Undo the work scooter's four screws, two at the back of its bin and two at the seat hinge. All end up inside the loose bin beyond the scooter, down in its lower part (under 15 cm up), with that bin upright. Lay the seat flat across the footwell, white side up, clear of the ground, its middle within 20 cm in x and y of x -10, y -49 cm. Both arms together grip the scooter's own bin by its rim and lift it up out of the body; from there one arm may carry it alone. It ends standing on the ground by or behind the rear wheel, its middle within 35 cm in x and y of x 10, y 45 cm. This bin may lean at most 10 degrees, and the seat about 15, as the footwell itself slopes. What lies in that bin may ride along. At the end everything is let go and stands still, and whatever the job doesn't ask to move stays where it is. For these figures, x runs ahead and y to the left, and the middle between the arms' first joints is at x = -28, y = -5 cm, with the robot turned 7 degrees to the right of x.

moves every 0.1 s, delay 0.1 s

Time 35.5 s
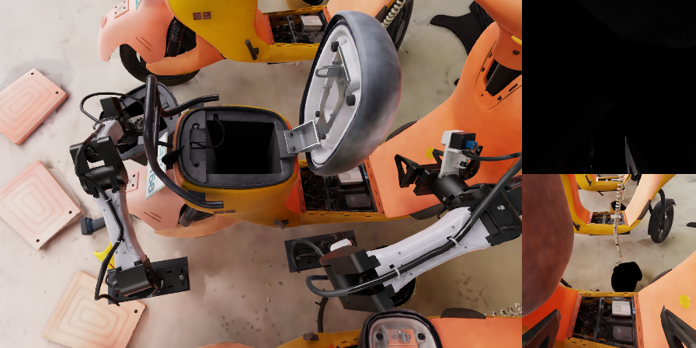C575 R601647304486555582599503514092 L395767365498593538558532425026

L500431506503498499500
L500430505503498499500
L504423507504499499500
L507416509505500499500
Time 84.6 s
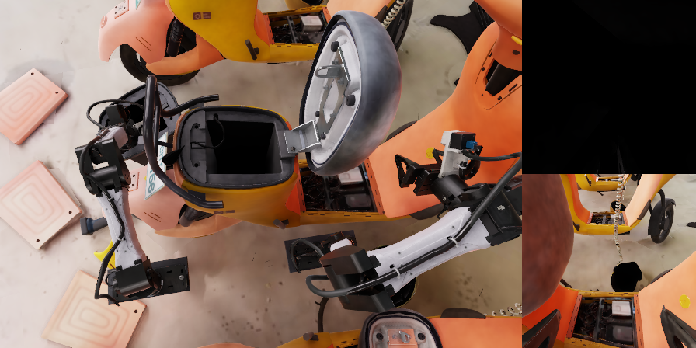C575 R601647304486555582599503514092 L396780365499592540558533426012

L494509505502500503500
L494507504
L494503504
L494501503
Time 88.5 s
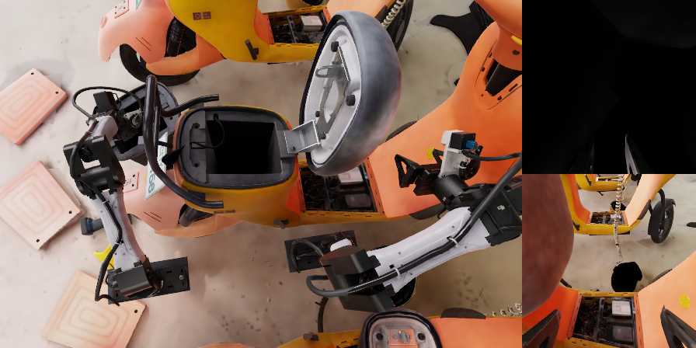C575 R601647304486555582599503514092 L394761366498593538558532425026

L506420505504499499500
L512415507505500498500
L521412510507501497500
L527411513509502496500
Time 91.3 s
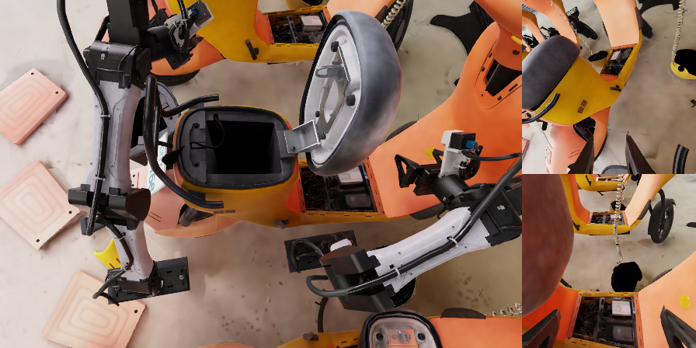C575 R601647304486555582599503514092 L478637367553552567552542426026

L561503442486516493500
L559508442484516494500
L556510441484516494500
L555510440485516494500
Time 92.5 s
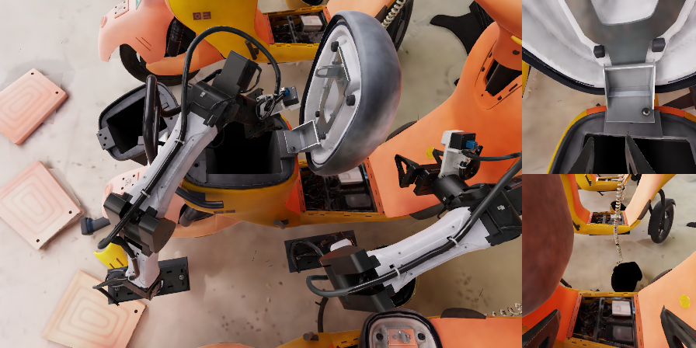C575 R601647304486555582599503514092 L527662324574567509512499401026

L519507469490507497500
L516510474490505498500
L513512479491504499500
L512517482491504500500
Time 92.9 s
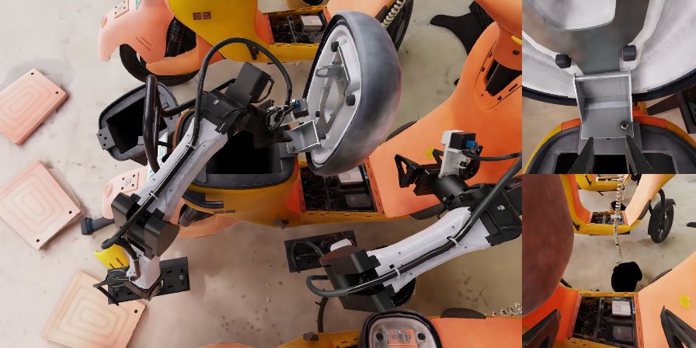C575 R601647304486555582599503514092 L531664319574567502508494400026

L510516485491503500500
L509515485492503500500
L507510486493503500500
L506506486494503499500
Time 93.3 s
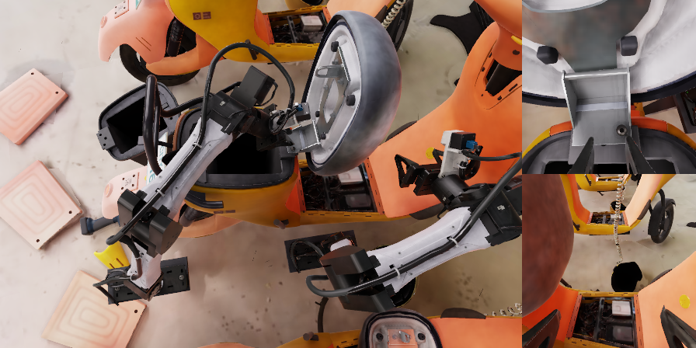C575 R601647304486555582599503514092 L532668318574568499507491401026

L506504486494502499500
L505502486495502499500
L505502486495502499500
L505502486495502499500
L505502486495502499500
L505502486495502499500
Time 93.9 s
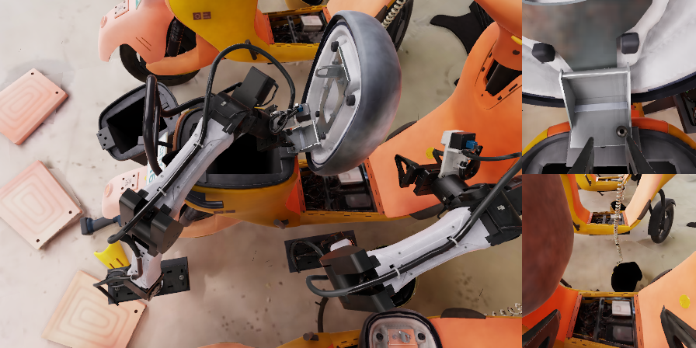C575 R601647304486555582599503514092 L533669318573568498507490401026

L504499489496502499500
L502497493498501499500
L500496496
L500497497
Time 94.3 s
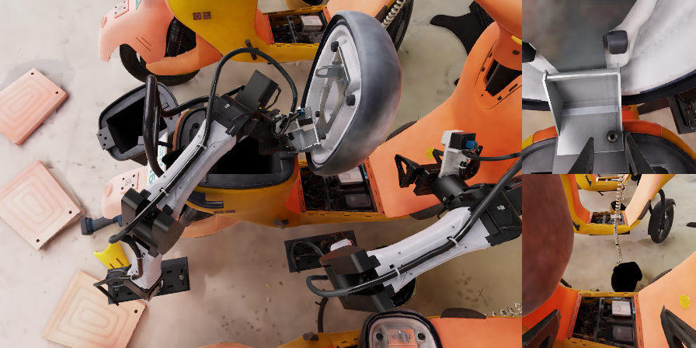C575 R601647304486555582599503514092 L534670316574567495505487401026

L500497497
L500497497
L499497497
L499497497
L499497497
L499497498
L499497498
L499497498
L499497498
L499497498
L499497498
L499497498
L499497498
L499498497
L499500496
L500501496499501501500
L501499497
L501499499
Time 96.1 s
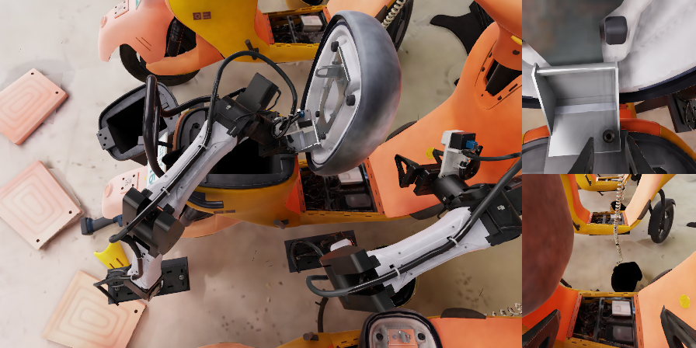C575 R601647304486555582599503514092 L534672314573568493505484401026

L502500501501500500500
L502502502
L502504502500500500500
L501506503499500501500
L501508503
L502510503
L502511504498500501500
L502513504
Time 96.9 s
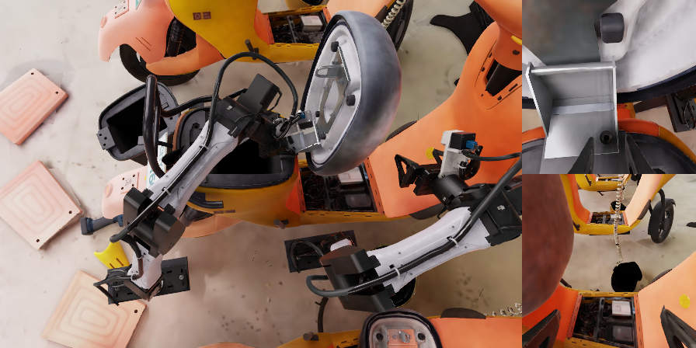C575 R601647304486555582599503514092 L534673314573568492505484401026

L502514504
L501512503498500501500
L501513503
L501514503498500502500
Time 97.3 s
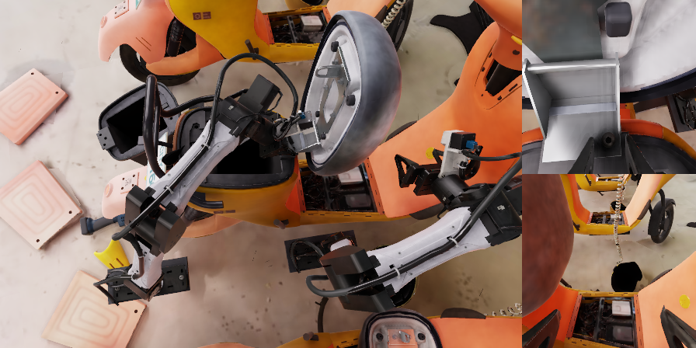C575 R601647304486555582599503514092 L534674314572568492505483402026

L501516503497500502500
L501518504497500503500
L500500500500500500500
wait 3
R500500500500500500494 L500501500500500500494
R500500500500500500494 L500501500500500500494
R500500500500500500488 L500501500500500500488
R500500500500500500488 L500501500500500500488
R500500500500500500488 L499501500500500501491
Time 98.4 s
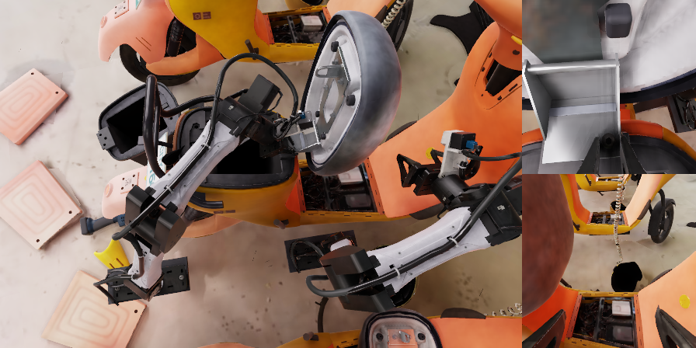C575 R601647304486555582599503514079 L534674314573568492505483402015

R500500500500500500488 L499501499499500500493
R500500500500500500488 L500501499499500500495
R500500500500500500493 L500501499499500500495
L499501499499500500504
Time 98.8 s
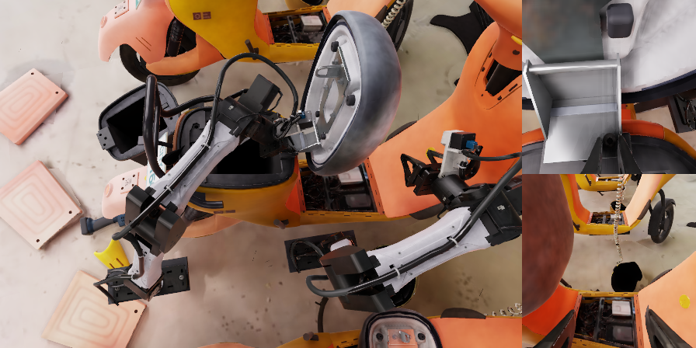C575 R601647304486555582599503514061 L534674315573568492505483401013

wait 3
L500501500
L499501501
L499501501499491500500
L500501501499483501500
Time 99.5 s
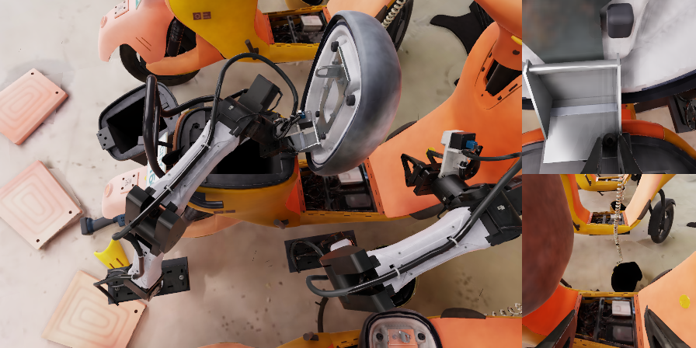C575 R601647304486555582599503514061 L534674315573568492505483402013

L499502500499476502500
L499502501499471504500
L499502501498469504500
L499502501498468504500
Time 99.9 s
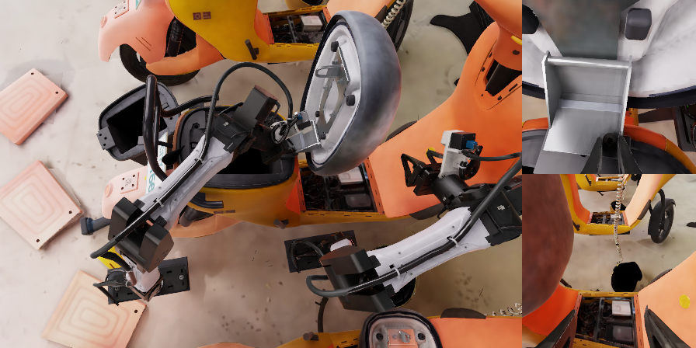C575 R601647304486555582599503514061 L534674315574567508525484405013

L499502501498468503500
L499503501498467503500
L499503501498467502500
L499503501498467502500
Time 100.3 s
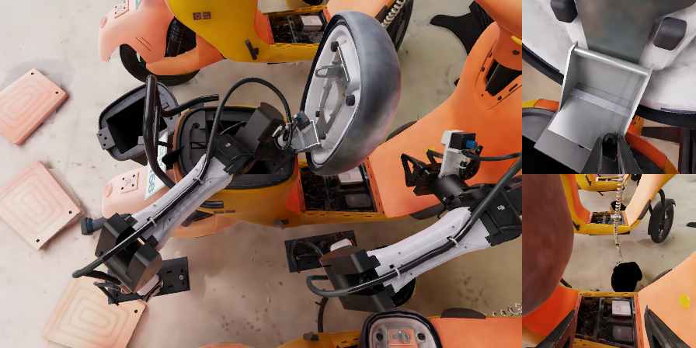C575 R601647304486555582599503514061 L534674314567568529552485416013

L499503501498467501500
L499503501498466501500
L499503501499466500500
L499502501499466500500
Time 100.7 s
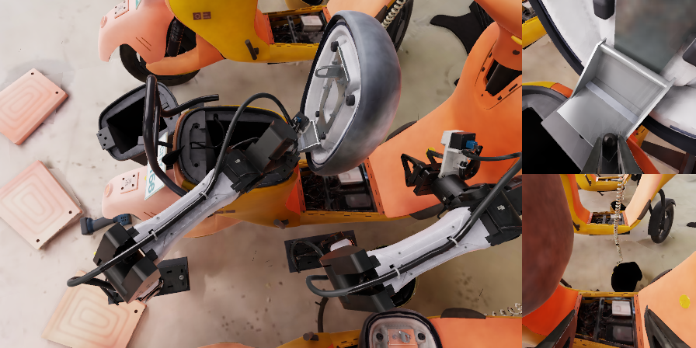C575 R601647304486555582599503514061 L534674314554570547575486435013

L499502501499466499500
L500502501499466499500
R502483500499502492500 L500501502499467499500
R503466500499504485500 L501502502500468499500
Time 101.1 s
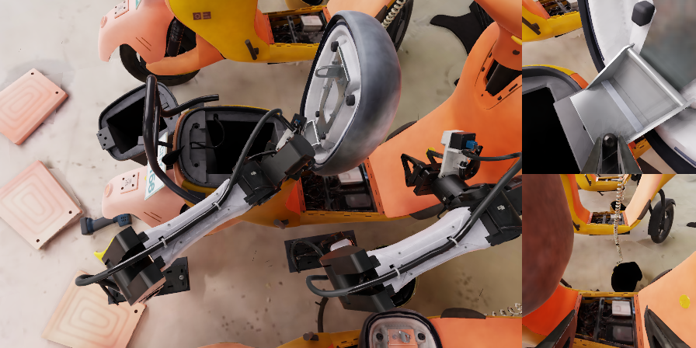C575 R601647304487556582599502514061 L534674314534570563593487465013

R504450499499507478500 L501496503501477499500
R504445496499509476500 L501490504501485499500
R504446494499511477500 L488477515502491501500
R506448494500512478500 L476464526503492503500
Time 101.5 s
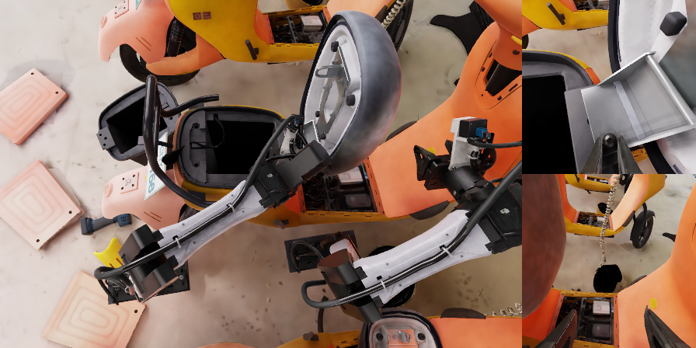C575 R601631305502555583597480511061 L534674314523572566597486481013

R505449495501512479500 L458451541505494505500
R505448496502512479500 L442438553508494507500
R504445499503512478500 L436439562511498507500
R505445501504512478500 L440444558511503508500
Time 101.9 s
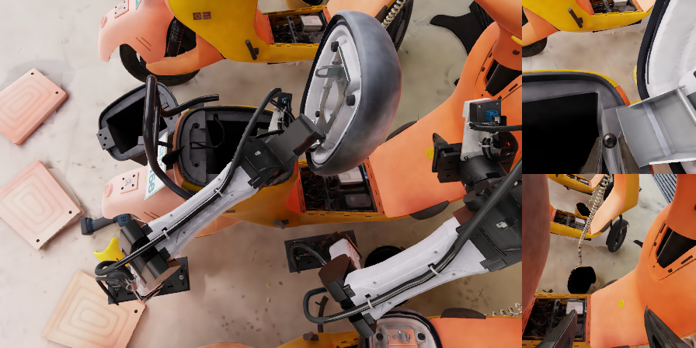C575 R599613305520550584590457504061 L522664324515574565599491487013

R504445505506511479500 L440452553510507510500
R503444507508511480500 L440453552511509511500
R496442510510509481500 L439457551512509511500
R492441512512509481500 L439461551512510512500
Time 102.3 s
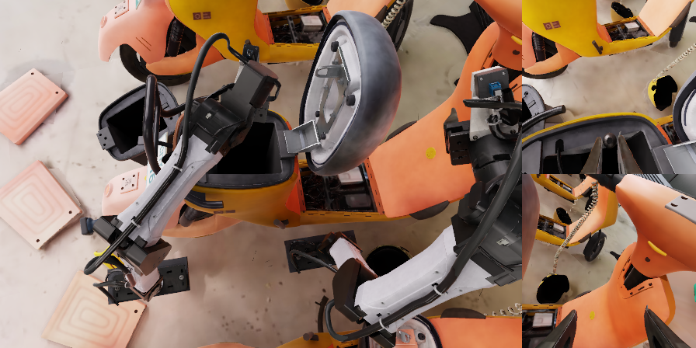C575 R595595309530536588578437499061 L501648342513569571599497485013

R482447510512508482500 L438466550512510512500
R476454507512508484500 L437468549512510513500
R469468500508507485500 L434473545512510513500
R466479494505506485500 L432477543511510514500
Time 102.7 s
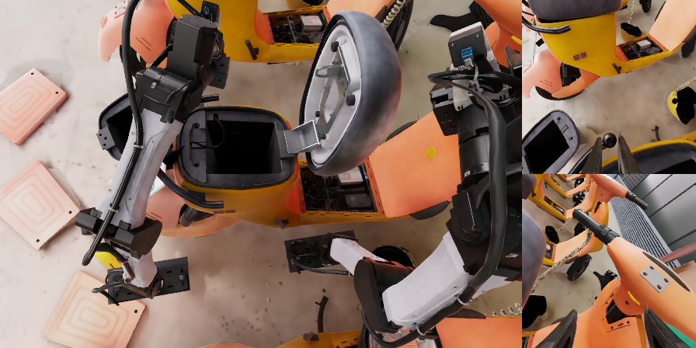C575 R579579316526518595565424496061 L479638357512562578598507480013

R464487486503504485500 L432489539509510516500
R464489482503502485500 L432499536507510517500
R465494478502501484500 L435518530502511518500
R465498478502500484500 L437529527499511518500
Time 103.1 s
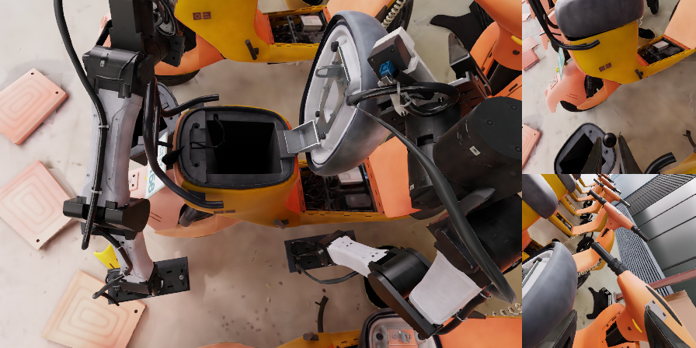C575 R554575312511511599552415503061 L453638370510559580594521473013

R466510484500503481500 L441542520495512518500
R467519489499506479500 L445552516492512517500
R475531500497510477500 L448562510489512516500
R480538509497513477500 L450572506487512516500
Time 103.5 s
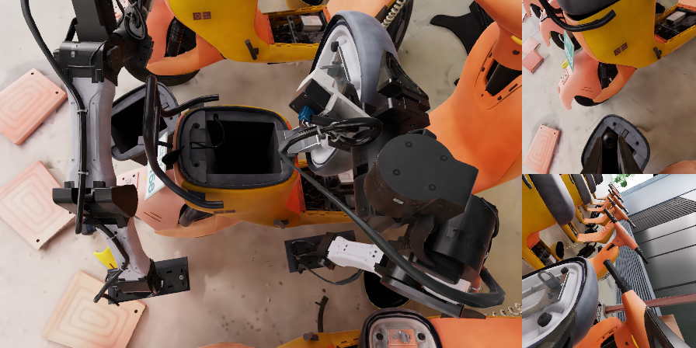C575 R538581308507511599533406508061 L435653375508567574587531462013

R488542516496515478500 L451578502485513516500
R494542517496514480500 L451578499486513515500
R501538518496513484500 L451576496486513515500
R505537519496513485500 L451576494487513515500
